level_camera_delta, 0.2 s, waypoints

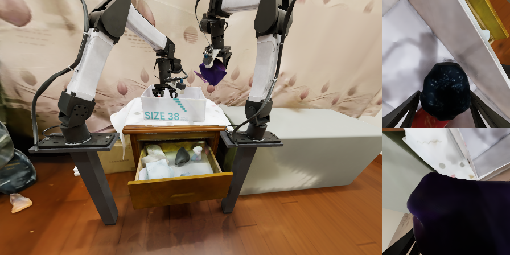R 147 58 762, 24 92 30, -79 1 61, 67. L -104 231 656, 11 97 -24, -60 -12 -79, 83. Camera 548, 3 49 87, 100 -7 0

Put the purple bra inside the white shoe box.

R500500500500499501496 L484426496511480505501
